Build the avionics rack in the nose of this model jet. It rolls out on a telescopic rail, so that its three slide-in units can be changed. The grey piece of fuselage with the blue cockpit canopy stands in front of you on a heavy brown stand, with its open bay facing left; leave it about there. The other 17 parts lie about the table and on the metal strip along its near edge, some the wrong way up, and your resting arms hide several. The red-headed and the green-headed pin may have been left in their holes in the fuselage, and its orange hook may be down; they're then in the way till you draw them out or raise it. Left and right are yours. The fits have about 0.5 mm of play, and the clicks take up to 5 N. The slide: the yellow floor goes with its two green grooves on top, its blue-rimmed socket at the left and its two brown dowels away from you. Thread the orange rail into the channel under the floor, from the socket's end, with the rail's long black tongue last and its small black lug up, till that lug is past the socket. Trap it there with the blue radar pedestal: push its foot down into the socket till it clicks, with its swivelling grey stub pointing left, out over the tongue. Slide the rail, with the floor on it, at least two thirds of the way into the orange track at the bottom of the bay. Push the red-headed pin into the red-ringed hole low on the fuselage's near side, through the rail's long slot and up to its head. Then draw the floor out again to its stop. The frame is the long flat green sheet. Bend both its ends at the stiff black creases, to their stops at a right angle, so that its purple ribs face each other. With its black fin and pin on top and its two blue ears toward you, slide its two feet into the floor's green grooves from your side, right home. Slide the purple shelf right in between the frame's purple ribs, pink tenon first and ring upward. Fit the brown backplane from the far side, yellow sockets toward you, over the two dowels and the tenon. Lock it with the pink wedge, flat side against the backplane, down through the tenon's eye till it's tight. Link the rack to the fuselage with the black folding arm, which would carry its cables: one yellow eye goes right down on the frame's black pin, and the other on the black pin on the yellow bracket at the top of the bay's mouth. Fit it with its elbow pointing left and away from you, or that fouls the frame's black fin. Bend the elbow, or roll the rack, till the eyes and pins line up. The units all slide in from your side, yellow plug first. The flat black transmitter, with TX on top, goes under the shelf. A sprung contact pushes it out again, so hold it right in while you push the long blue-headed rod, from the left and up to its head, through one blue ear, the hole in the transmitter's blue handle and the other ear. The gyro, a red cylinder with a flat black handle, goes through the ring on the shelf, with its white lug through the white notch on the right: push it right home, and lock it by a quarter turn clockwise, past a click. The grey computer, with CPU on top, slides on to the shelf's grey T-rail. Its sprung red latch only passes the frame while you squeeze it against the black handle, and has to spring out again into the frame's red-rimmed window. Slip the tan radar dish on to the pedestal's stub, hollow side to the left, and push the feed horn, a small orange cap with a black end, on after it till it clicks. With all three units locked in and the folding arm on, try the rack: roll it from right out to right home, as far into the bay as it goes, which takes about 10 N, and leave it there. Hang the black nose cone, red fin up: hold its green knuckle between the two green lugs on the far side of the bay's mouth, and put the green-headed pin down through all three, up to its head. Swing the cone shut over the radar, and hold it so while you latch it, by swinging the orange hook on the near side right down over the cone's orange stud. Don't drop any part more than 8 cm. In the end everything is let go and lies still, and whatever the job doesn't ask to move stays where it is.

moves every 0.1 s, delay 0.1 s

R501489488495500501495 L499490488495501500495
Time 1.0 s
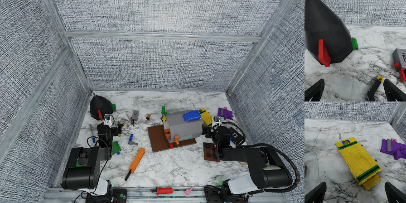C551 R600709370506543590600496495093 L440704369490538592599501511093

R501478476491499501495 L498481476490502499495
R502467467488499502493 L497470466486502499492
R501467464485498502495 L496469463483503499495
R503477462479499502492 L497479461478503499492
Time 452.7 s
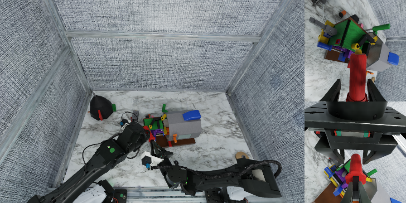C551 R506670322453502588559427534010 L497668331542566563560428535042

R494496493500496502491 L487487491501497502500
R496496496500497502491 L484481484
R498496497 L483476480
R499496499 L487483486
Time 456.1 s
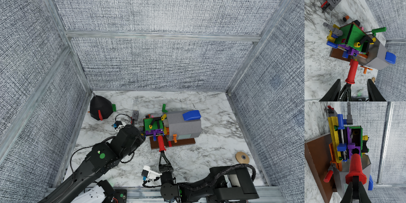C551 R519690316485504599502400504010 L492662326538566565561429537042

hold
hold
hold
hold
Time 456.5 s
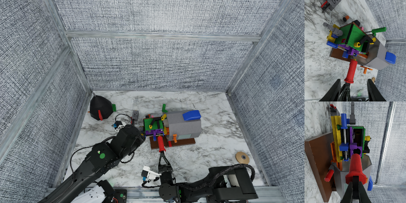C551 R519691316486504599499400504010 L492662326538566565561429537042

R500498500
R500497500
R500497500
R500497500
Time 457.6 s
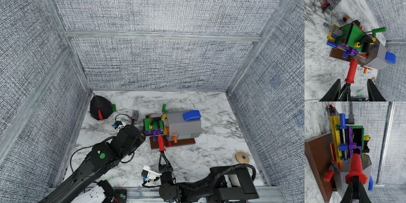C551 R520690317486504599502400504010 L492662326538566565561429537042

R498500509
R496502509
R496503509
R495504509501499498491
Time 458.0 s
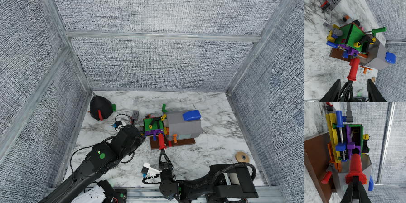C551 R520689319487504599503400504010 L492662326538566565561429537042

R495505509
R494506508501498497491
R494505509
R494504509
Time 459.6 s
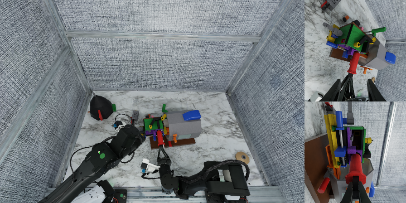C551 R518691325486503599501400503010 L492662326538566565561429536042

hold
hold
hold
R501501501
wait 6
R500500502
R499500503
R499500504
R499500503
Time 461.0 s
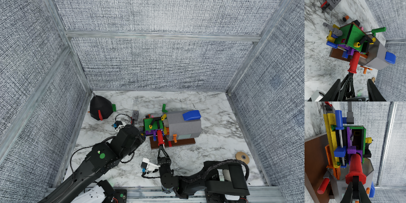C551 R518691326486503599501400503010 L492662326538566565561429536042

R498499503
R498499502
R498499502
R498499502
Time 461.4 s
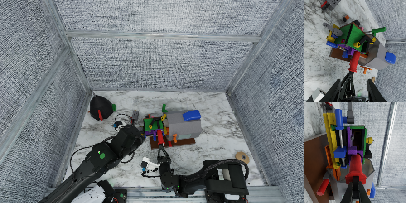C551 R518691326486503599501400503010 L492662326538566565561429536042

R499499503
R499499504
R498500506
R498500508
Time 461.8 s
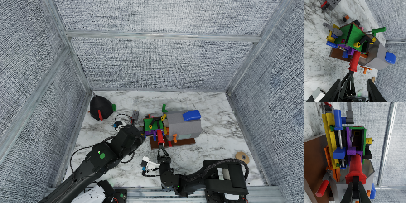C551 R518691327486503599502400503010 L492662326538566565561429536042

R498500507
R498500506
R498500507
R498501506
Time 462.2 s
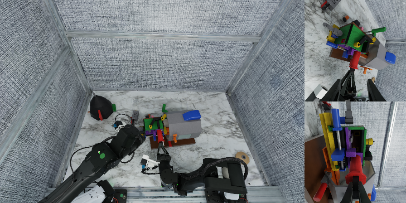C551 R518691330486503599502400503010 L492662326538566565561429536042

R498500507
R498500507
R498500505
R499500503
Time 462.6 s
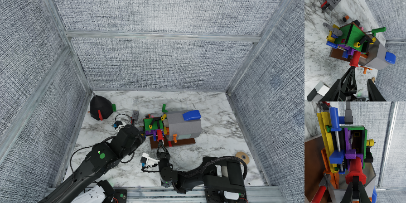C551 R518691332486503599502400504010 L492662326538566565561429536042

hold
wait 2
R499501503500500499507
R498500506
R498500507
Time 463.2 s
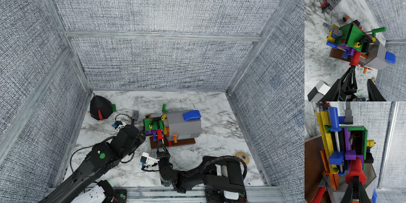C551 R517691333486503599502400503010 L492662326538566565561429536042

R498500508
R498500508
R498500507
R498500507
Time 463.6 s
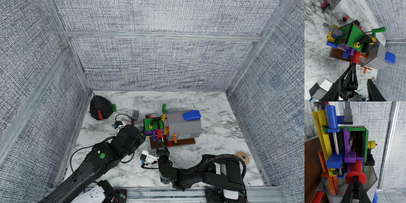C551 R517691335486503599502400503010 L492662326538566565561429536042

R498501508
R498501507
R498501507
R498500507
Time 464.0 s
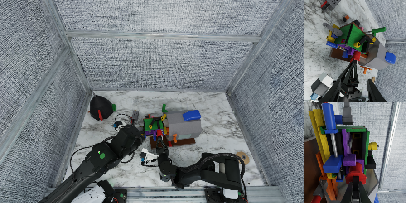C551 R517691338486503599502400503010 L492662326538566565561429536042

R498500507
R498500508
R498501508
R498501508
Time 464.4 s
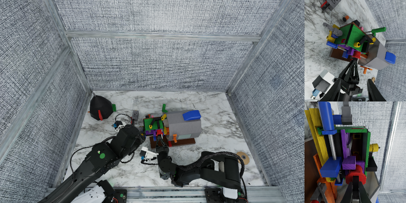C551 R516691340486503599502400504010 L492662326538566565561429536042

R498501508
R498501508
R498500507
R499500507
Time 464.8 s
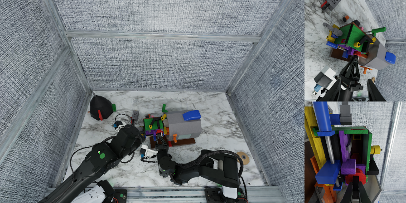C551 R516691343486503599502400503010 L492662326538566565561429536042

R500500507500501499500
R502500507
R503500508500502500500
R503500507
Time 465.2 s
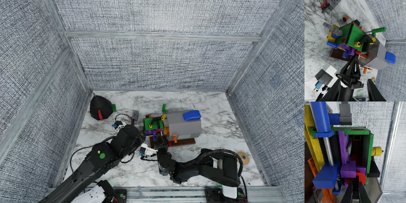C551 R516690344486503599502400503010 L492662326538566565561429536042

R503500506
R502500506
R503500506
R503500506
R503500506
R502500506
R502500506
R502500506499502508500
R502500506498502517500
R502500505497502524500
R502500505496502529500
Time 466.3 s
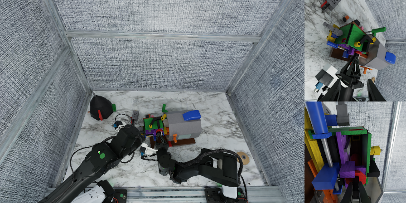C551 R516690344487503599508400504010 L492662326538566565561429536042

R502500505496502531500
R502500505495502532505
R503500505495502532500
R503501505495502532500
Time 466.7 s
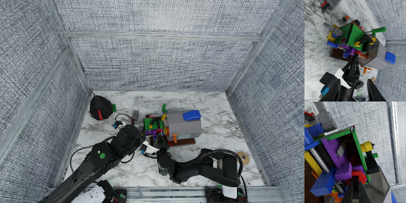C551 R516690344487503599536407507010 L492662326538566565561429536042

R503501505495502532500
R503501504495502531500
R503501504495501531500
R503501504494501531500
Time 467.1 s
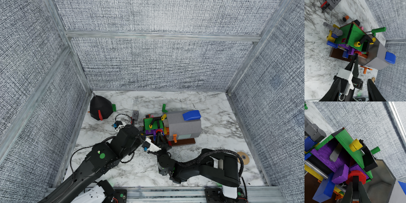C551 R515690344487502599562422510010 L492662326538566565561429536042

R503501504494501531500
R502502504494501531500
R502502504495501531500
R502502504495501531500
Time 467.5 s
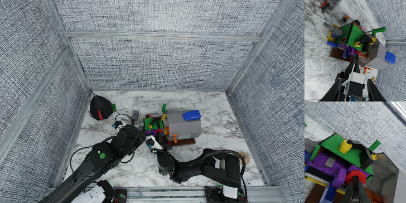C551 R515690344487503599582444512010 L492662326538566565561429536042

R502502504495501531500
R502502504494500531500
R502502504495500529500
R502503504495500527500
